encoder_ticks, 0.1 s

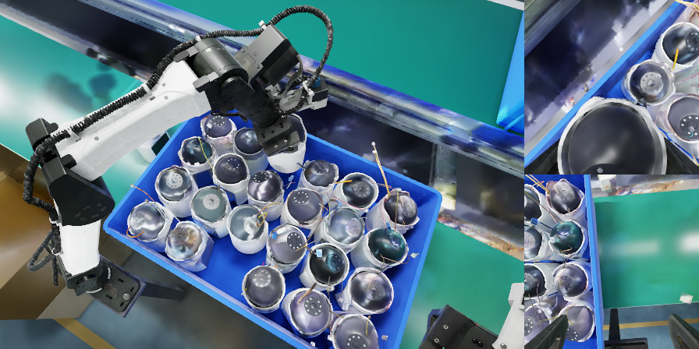R joints -4 62 78 -78 0 0, 226 -328 269, 46 -4 -89, -8 -100 0, 91. L joints -27 120 125 -66 9 17, 440 58 226, 36 -35 -87, -72 -69 -2, 85. Camera 117 -60 735, 37 20 -90, 48 -88 0
2000,2754,2931,1157,2051,2049,91,1740,3415,3468,1297,2147,2242,85

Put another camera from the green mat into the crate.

2000,2754,2931,1157,2051,2049,91,1741,3413,3442,1320,2143,2239,66
